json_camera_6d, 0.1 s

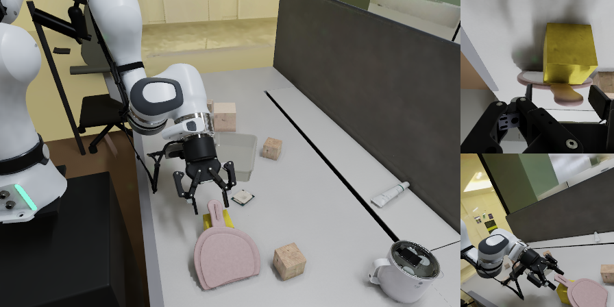R -43 127 688, 21 97 -11, 95 -17 27, 70. Camera 607, 1 -80 -60
{"arm": {"position": [-0.043, 0.127, 0.688], "rotation": [-0.241, 0.162, 0.957, 0.947, -0.175, 0.268], "gripper": 0.070}}

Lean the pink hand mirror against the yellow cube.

{"arm": {"position": [-0.032, 0.127, 0.679], "rotation": [-0.208, 0.253, 0.945, 0.951, -0.175, 0.256], "gripper": 0.070}}
